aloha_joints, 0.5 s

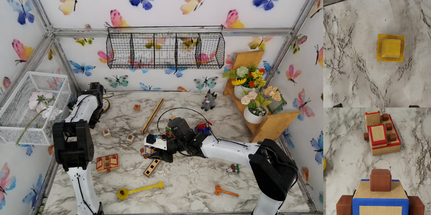R joints 44 104 67 -6 -34 -28, 256 105 126, 1 82 -57, 100 -1 0, 31. L joints 4 121 101 -60 -23 -67, 436 411 102, 14 41 -90, 96 -28 2, 53. Camera -120 62 867, 65 0 -76, -1 -100 0
[0.079, 2.104, 1.769, -1.050, -0.394, -1.174, 0.57, 0.759, 1.818, 1.172, -0.104, -0.590, -0.485, 0.33]

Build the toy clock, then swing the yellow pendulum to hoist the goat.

[0.093, 2.135, 1.810, -1.012, -0.448, -1.079, 0.56, 0.759, 1.818, 1.172, -0.104, -0.590, -0.485, 0.16]
